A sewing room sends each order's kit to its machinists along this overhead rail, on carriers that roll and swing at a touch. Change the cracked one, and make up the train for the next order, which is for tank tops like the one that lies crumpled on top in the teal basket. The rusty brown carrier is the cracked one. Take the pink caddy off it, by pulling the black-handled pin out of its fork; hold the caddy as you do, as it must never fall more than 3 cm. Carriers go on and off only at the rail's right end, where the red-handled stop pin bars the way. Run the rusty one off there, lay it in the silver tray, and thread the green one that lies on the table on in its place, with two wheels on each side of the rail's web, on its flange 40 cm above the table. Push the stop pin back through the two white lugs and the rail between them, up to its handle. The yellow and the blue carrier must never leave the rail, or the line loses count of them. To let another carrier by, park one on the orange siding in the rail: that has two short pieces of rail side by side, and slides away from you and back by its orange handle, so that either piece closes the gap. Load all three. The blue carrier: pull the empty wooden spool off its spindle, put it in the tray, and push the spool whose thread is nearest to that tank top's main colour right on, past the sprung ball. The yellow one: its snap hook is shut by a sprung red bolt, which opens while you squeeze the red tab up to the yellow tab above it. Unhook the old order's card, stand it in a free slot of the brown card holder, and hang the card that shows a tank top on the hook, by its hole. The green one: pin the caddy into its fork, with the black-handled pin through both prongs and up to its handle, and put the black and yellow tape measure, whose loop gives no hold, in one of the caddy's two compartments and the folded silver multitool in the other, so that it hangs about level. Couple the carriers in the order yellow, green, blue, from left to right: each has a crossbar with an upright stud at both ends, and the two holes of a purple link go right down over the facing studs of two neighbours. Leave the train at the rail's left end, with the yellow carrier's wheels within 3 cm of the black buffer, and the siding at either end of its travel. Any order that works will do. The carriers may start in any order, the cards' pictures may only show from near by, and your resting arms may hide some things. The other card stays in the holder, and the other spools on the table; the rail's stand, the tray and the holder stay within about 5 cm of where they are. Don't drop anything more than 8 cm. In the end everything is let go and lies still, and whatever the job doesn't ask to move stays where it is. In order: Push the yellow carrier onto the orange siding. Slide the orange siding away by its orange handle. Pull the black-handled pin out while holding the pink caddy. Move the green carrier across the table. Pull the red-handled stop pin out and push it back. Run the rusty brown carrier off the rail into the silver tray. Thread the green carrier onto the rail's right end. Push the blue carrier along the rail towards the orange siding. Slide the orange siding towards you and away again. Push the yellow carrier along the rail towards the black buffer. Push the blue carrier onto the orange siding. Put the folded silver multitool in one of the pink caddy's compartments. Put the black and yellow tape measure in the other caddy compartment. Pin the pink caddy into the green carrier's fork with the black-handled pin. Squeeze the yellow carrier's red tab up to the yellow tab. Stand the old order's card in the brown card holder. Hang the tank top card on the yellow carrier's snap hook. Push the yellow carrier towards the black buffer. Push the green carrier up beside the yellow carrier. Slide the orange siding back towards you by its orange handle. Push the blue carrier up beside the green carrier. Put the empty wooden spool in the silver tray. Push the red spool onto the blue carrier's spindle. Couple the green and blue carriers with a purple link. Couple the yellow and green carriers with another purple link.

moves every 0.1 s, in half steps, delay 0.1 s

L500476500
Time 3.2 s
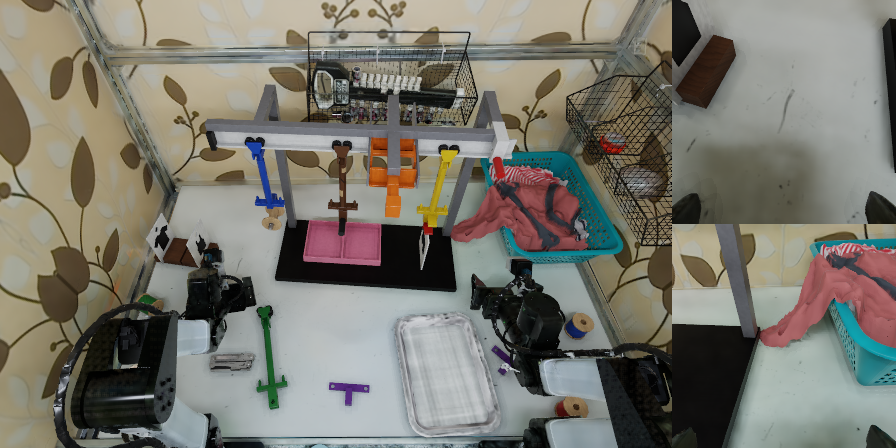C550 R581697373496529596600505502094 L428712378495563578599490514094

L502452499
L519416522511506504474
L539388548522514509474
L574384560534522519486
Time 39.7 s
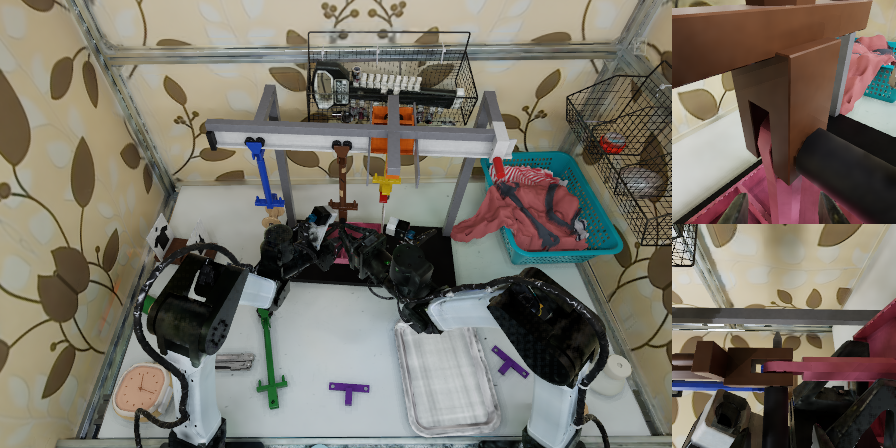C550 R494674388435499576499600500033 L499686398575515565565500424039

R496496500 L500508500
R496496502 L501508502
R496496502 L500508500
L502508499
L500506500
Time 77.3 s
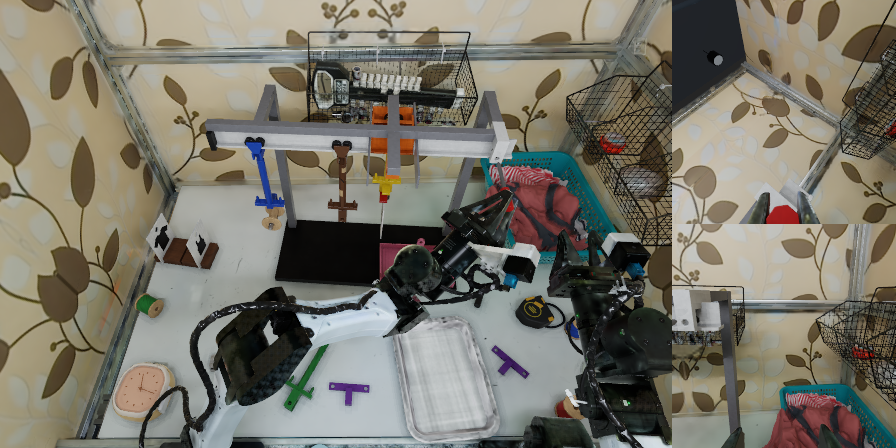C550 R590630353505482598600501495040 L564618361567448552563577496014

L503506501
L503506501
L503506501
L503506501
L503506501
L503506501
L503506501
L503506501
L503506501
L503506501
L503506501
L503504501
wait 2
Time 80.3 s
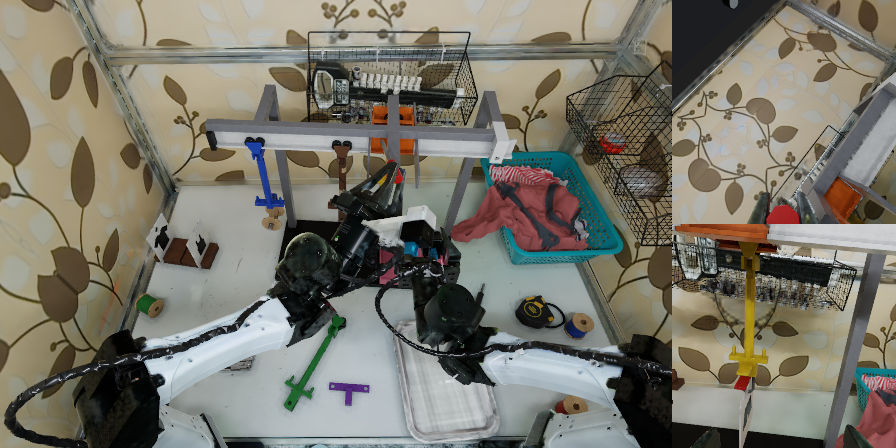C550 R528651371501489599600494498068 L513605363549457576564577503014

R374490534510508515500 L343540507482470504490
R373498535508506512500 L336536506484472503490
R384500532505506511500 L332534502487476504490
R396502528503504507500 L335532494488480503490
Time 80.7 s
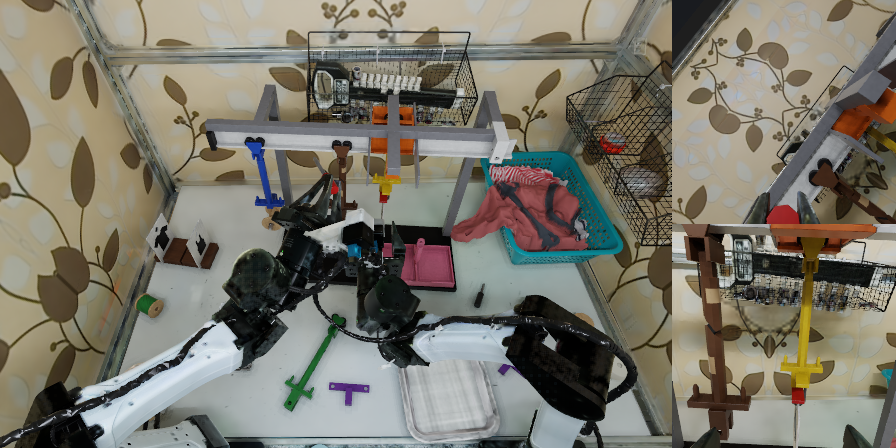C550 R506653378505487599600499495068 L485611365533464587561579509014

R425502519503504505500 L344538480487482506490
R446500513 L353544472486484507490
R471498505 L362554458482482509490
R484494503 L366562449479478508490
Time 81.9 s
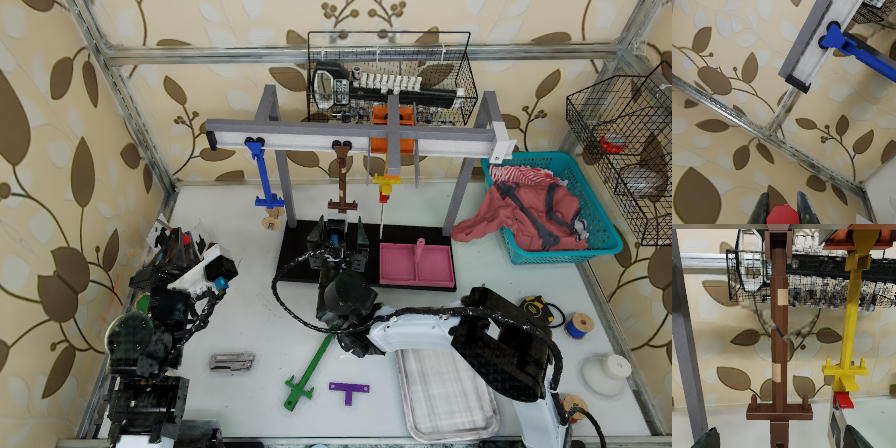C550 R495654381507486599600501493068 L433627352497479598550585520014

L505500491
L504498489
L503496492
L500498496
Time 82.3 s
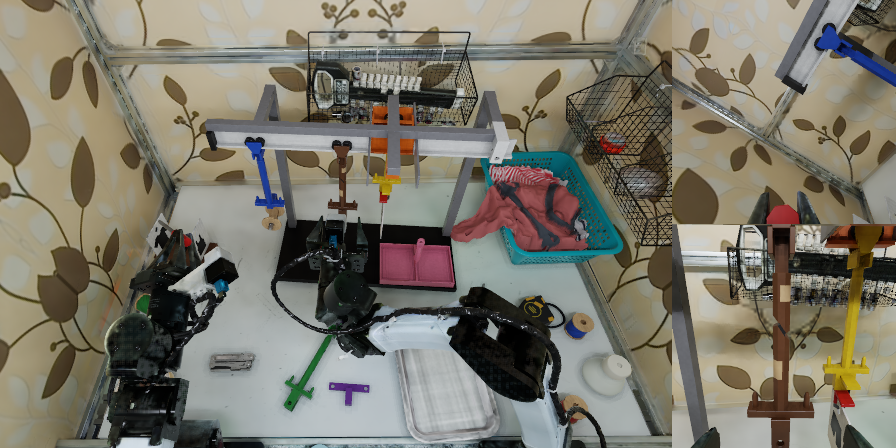C550 R495654381507486599600501493068 L433627351499478597550584520014

hold
hold
hold
hold
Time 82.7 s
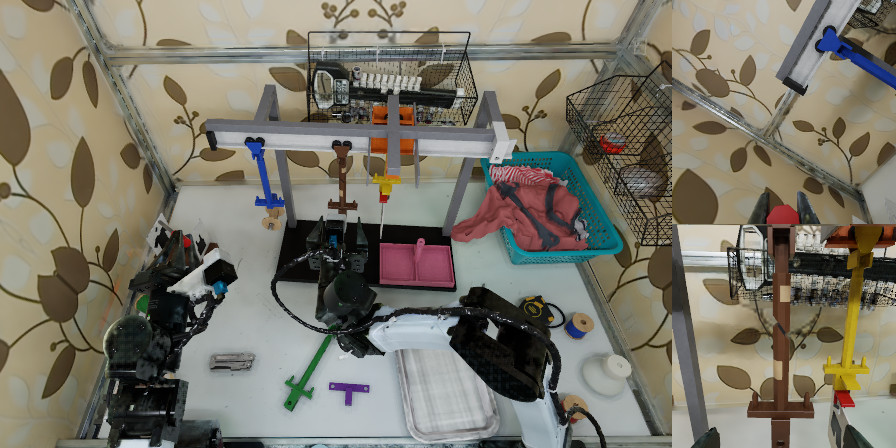C550 R495654381507486599600501493068 L433627351499478598551584519014

hold
R501498506
R503498514500498500500
R502498523
R501500530
R505502542
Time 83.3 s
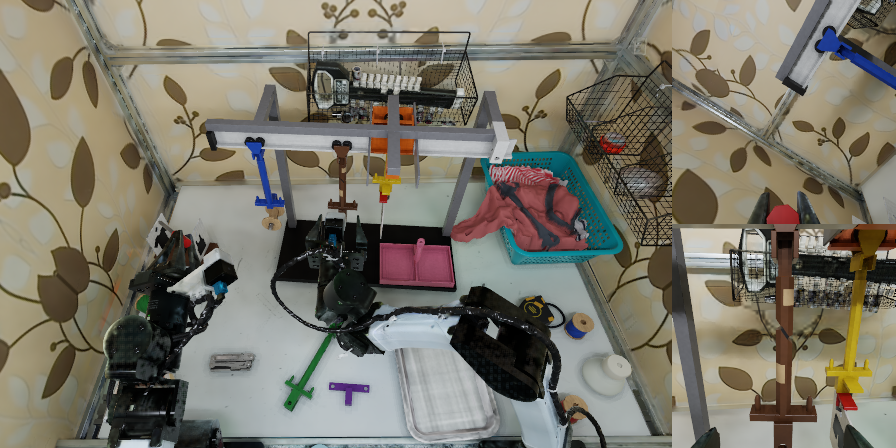C550 R495653382506485599600501494068 L433627351499478598551584519014

R506506548
R502510550
R501512548
R501510548
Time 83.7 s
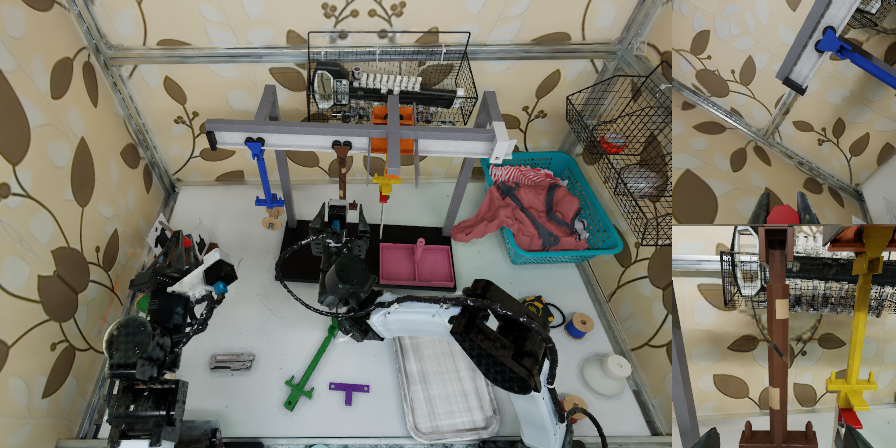C550 R496652390507485599600502493068 L433627351499478598551584519014

R500510547
R501510548
R501510548
R500512540
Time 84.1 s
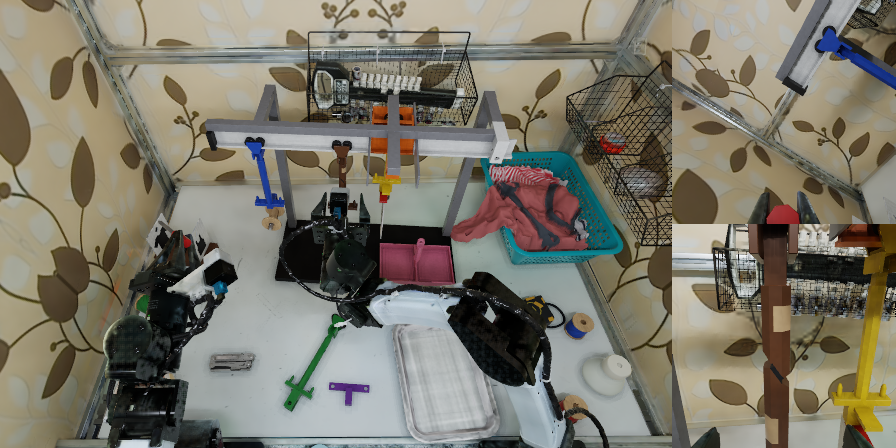C550 R497652396507485599600502493068 L433627351499478598551584519014

R500512531
R500512518497498499460
R499510512498498501460
R508510507498500501470
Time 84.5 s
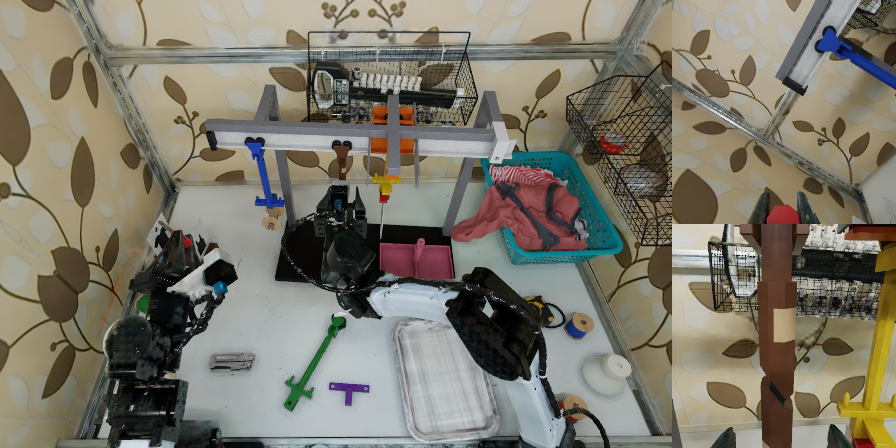C550 R497652399506485599600501494029 L433627351499478598551584519014

R516508506498500501491
R542510504498500501495
R564510500
R589502497
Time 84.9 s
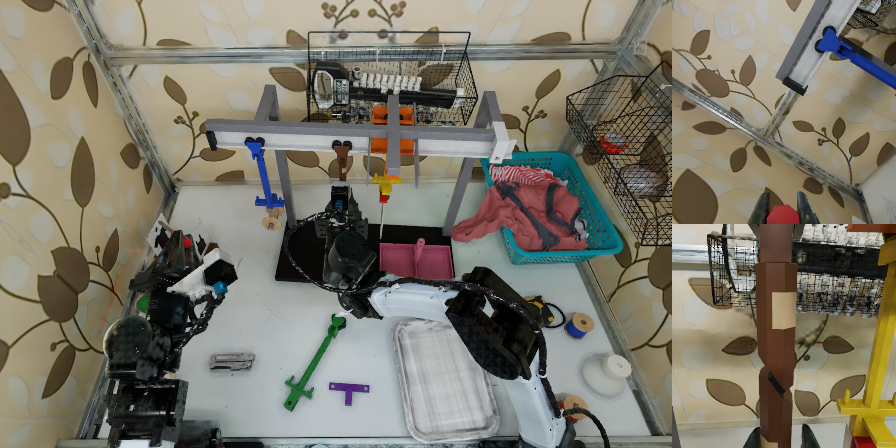C550 R499657400505488599600497494021 L433627351499478598551584519014

R600472491504502509500
R601462489507500510500
R599462488508500512500
R596470487508498512500
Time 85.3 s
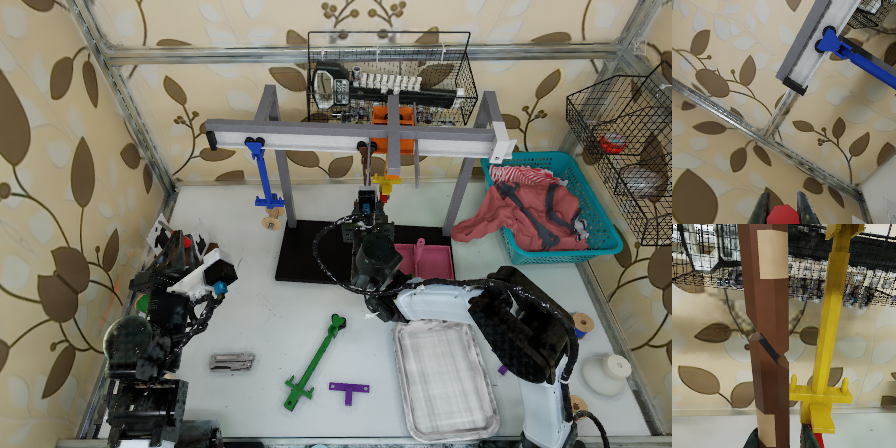C550 R514657400507489599600496493021 L433627351499478598551584519014

R594472488507498510500
R594474488507498510500
R594474488507498510500
R593474486507498510500
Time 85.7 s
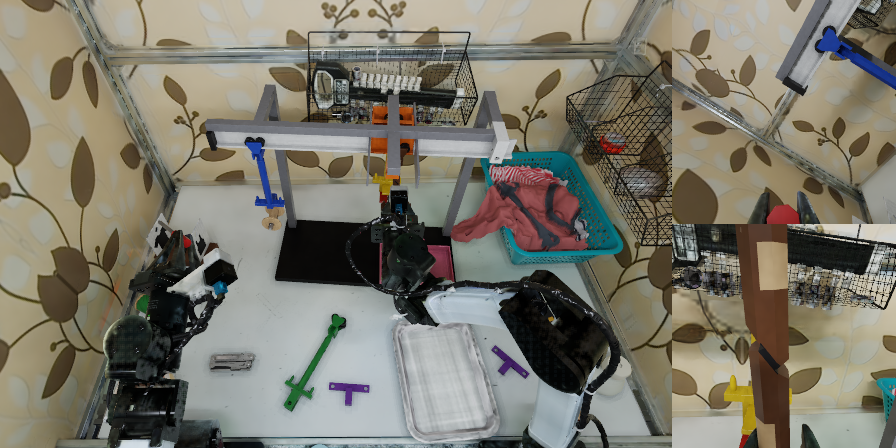C550 R529657399507488599600496492021 L433627351499478598551584519014

R593476486507496510500
R588478484507496510500
R581480483507496510500
R567482478506496508500
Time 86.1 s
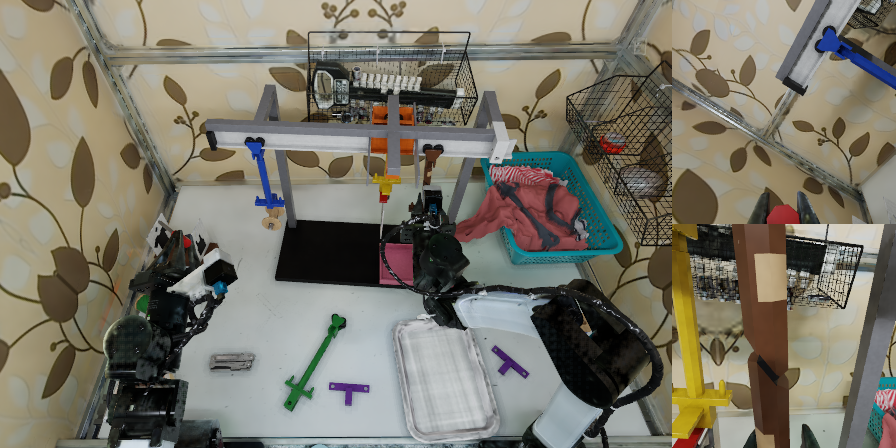C550 R541656398508488599600497492021 L433627351499478598551584519014

R559484476506496508500
R549484476506496508500
R540486478505496506500
R527486482505498506500
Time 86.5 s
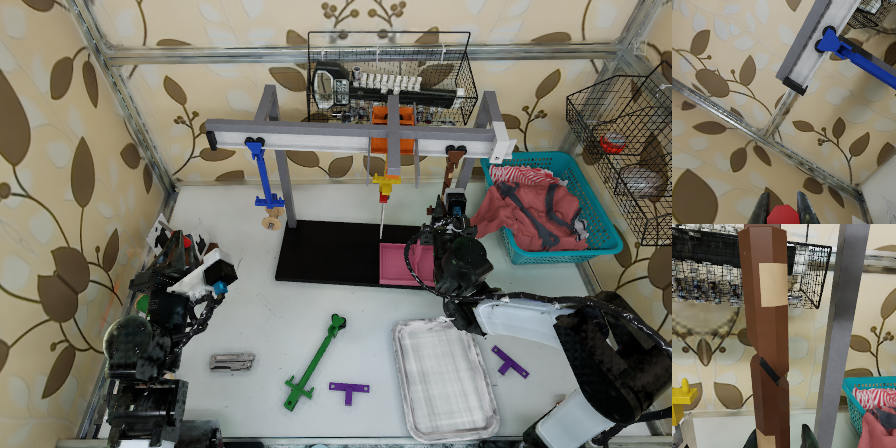C550 R550655396507488599600498493021 L433627351499478598551584519014

R517488485503498507500
R513488489503500507500
R513490489503500507500
R514490489503500505500
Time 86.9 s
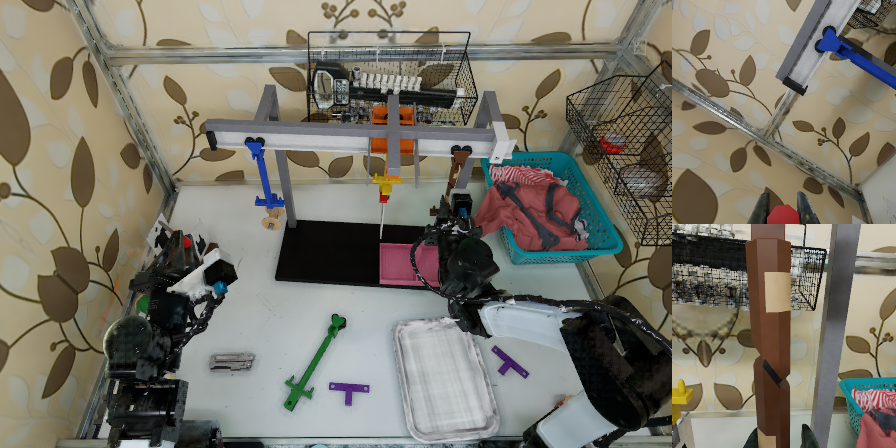C550 R551655396506487599600498494021 L433627351499478598551584519014

R514490489503500505500
R514492491
R509496496
hold
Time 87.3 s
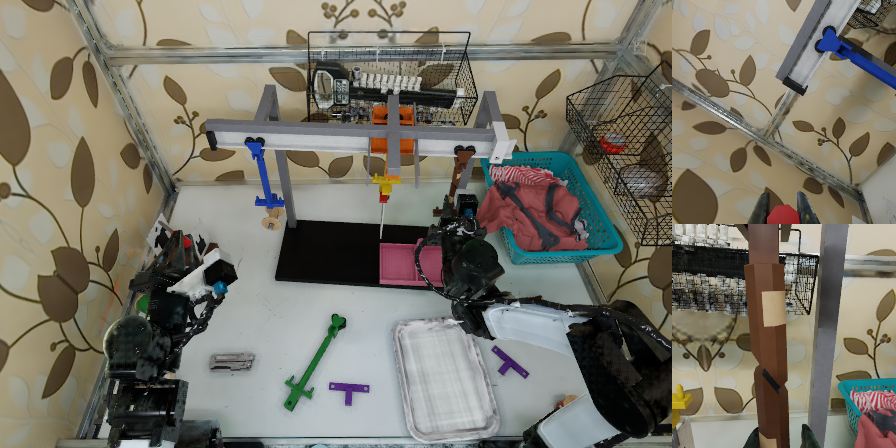C550 R553653394506486599600501494021 L433627351499478598551584519014

hold
hold
hold
hold
R500500500500500500480
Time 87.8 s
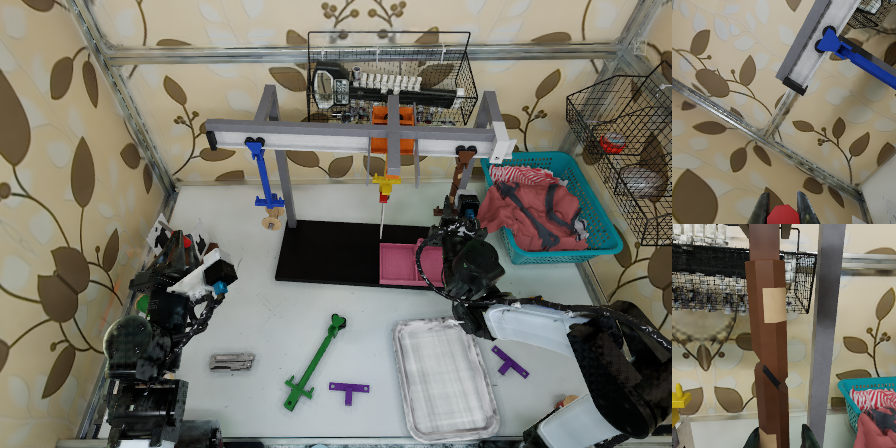C550 R553654394506486599600501494021 L433627351499478598551584519014

R500500500500500500480
R500500500500500500487
R500500500500500500487
R500500500500500500487
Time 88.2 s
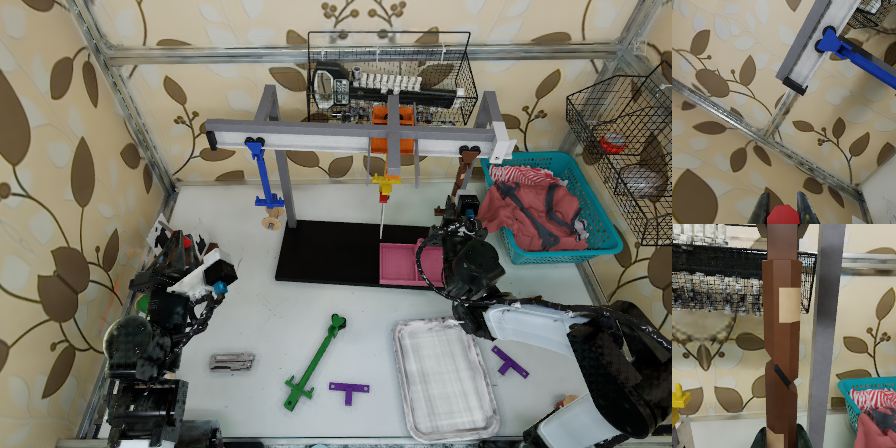C550 R553654394506486599600501494014 L433627351499478598551584519014

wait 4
R504500500
R511500499
R526500498
R537500498
R547500495
R549500496
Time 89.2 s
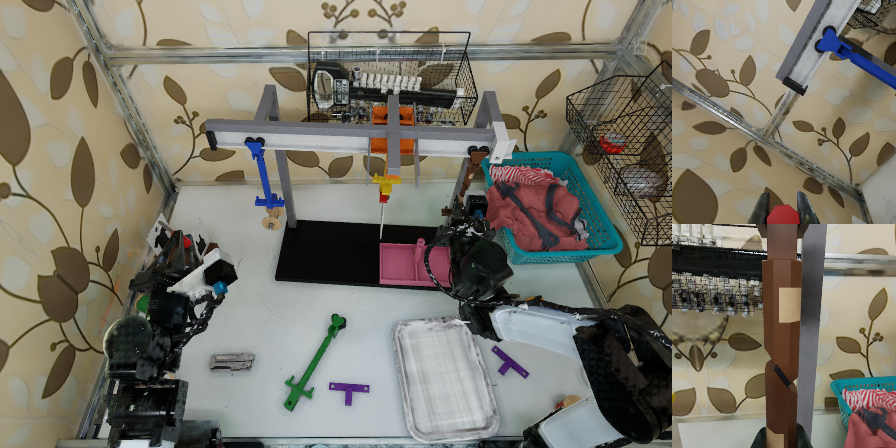C550 R559654394508486599600501492014 L433627351499478598551584519014

R551500495
R549500496
R549502496
R547502497500494500490
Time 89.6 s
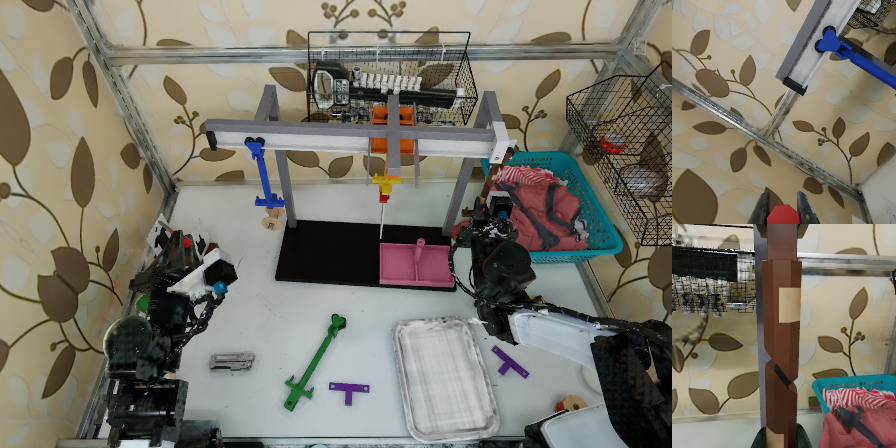C550 R570654393509486599600501491014 L433627351499478598551584519014

R546500498500494500490
R545500496499494498490
R540506478500492500490
R537504457503492501490
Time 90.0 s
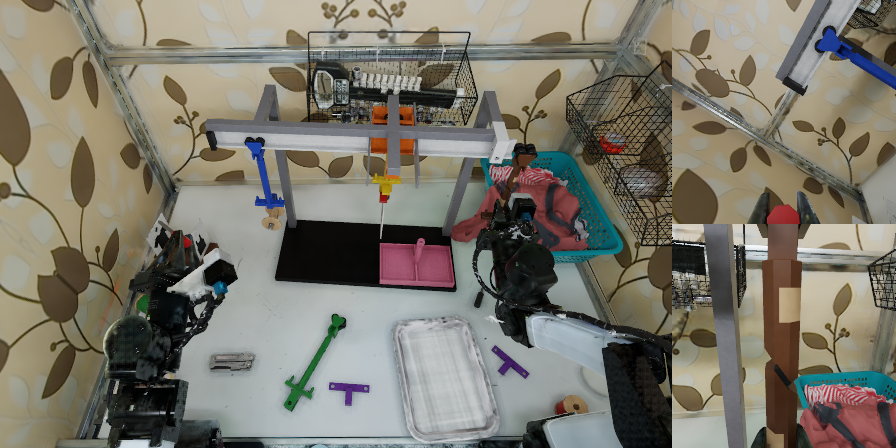C550 R579656392510488599599500490014 L433627351499478598551584519014

R512512438495488498490
R492516433488486497490
R470528430472482493490
R460548432459480489490
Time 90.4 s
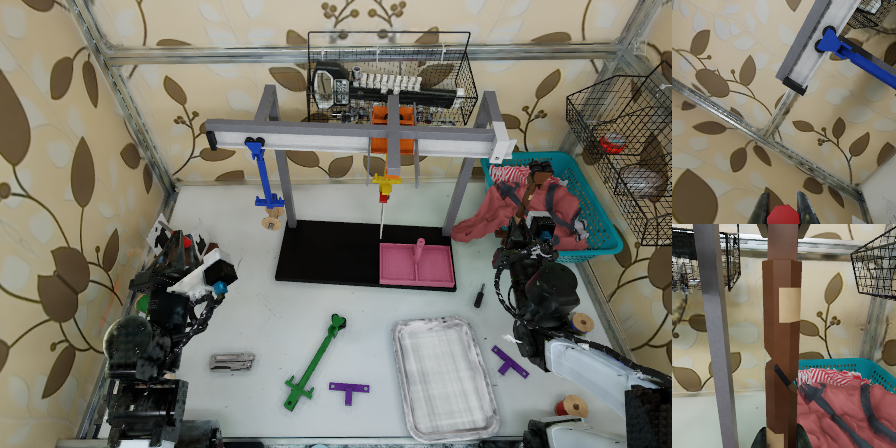C550 R583658380506493600600499494014 L433627351499478598551584519014

R447578428441478484490
R444606421426476480490
R439632407411474477490
R442636395405474473490
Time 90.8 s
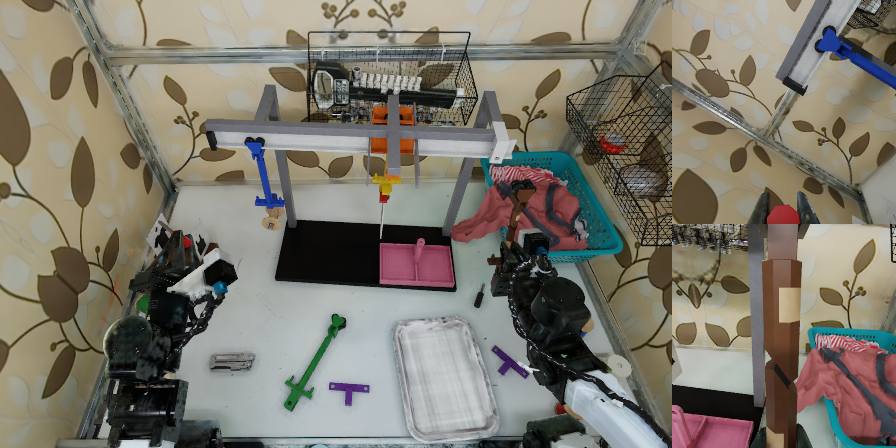C550 R575665369495514599600495506014 L433627351499478598551584519014

R443630383404474471490
R450628373403476469490
R456626368403480469490
R464618366405482469490
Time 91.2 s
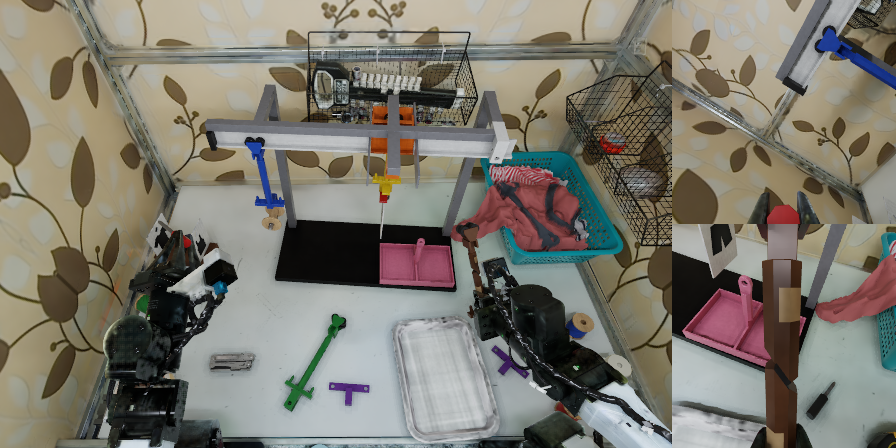C550 R562683352481557580595490529014 L433627351499478598551584519014

R467612367409484469490
R469604368412484470490
R468584380422484476490
R468570393430486480490
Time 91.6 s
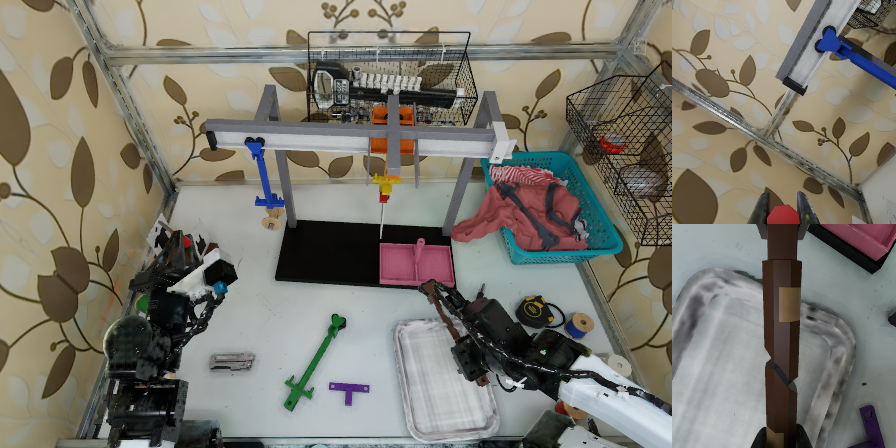C550 R554705329487593535587494548014 L433627351499478598551584519014

R473554422449492487490
R477550444463494492490
R485544469479498497490
R490546485490500498490
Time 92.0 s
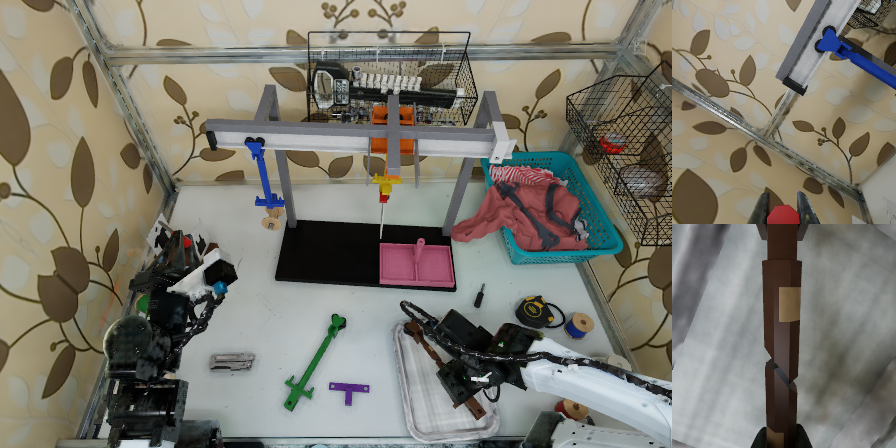C550 R551714319491599513585500552014 L433627351499478598551584519014

R498540492
R498530496
R497514499
R497506499
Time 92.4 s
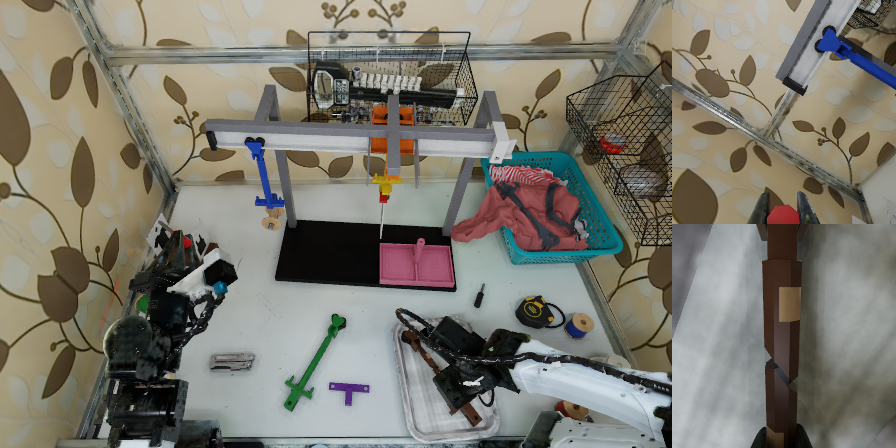C550 R550719318491599512585501552014 L433627351499478598551584519014

R500504496
R504506494
R505506493496498495490
R505506493496498495490
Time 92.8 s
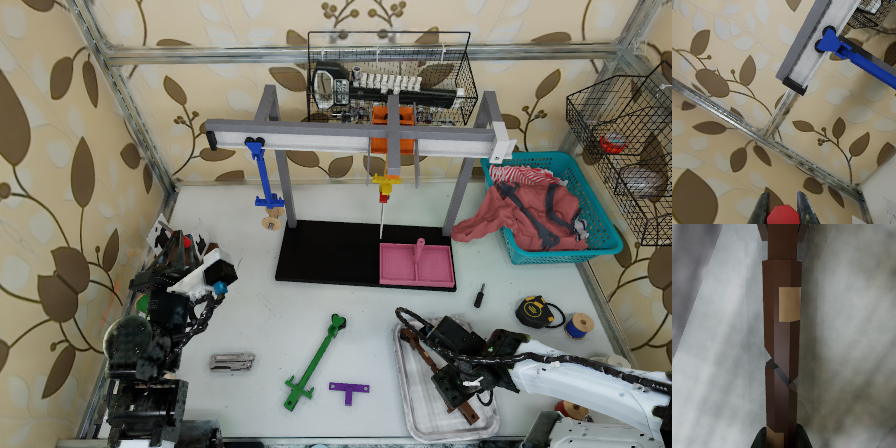C550 R550720319490599513586502552014 L433627351499478598551584519014

R505504493496498495490
R505502493
R504502494
R503500496
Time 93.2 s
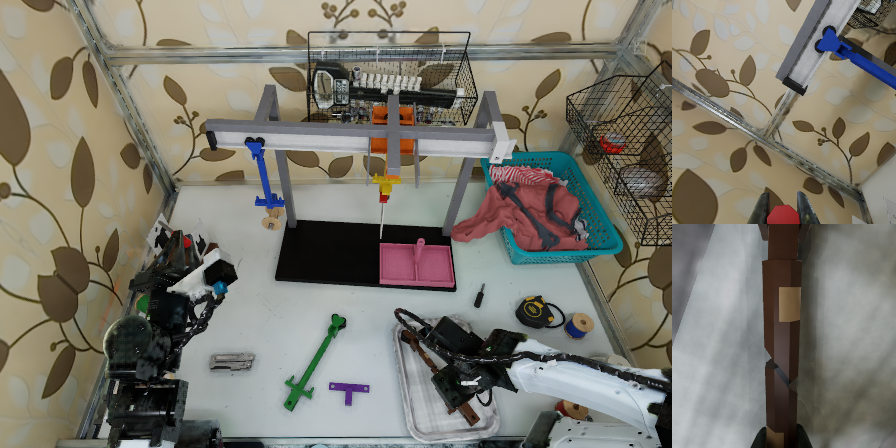C550 R550720318491599512585501552014 L433627351499478598551584519014

hold
hold
R500498500500500500529
R500498500500500500529
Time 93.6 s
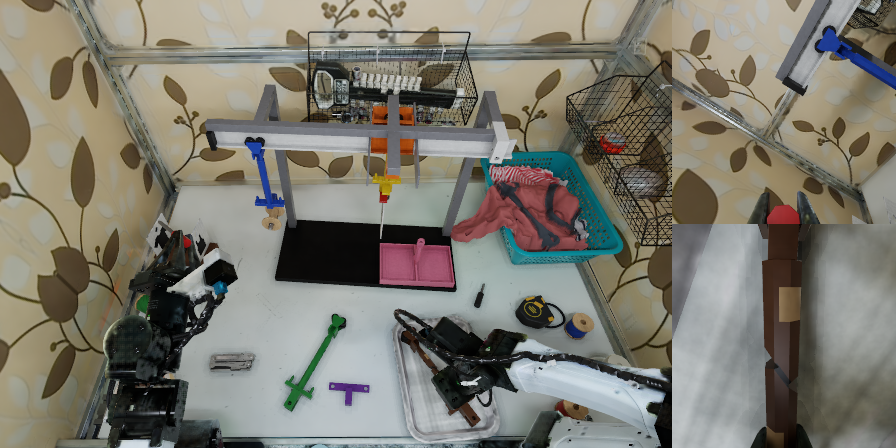C550 R550720318492599511585501552019 L433627351499478598551584519014

R498498501500500500523
hold
hold
R497498504
